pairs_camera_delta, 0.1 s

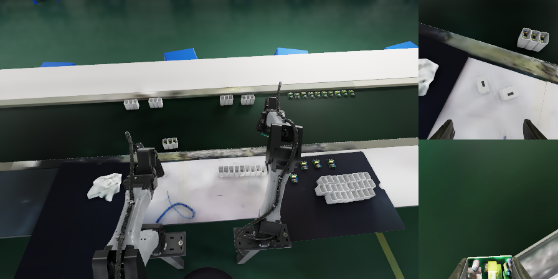R 290 -43 1126, 17 20 96, 87 43 -24, 42. L -247 116 898, -26 -7 96, 92 -33 22, 66. Camera 984, -1 -56 -83

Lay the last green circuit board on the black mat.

R: position x=+21 y=+21 z=-35 rotation rx=+2.0 ry=+3.7 rz=+5.5 grip=-42 | L: position x=+0 y=+0 z=+0 rotation rx=+0.0 ry=+0.1 rz=+0.0 grip=+1
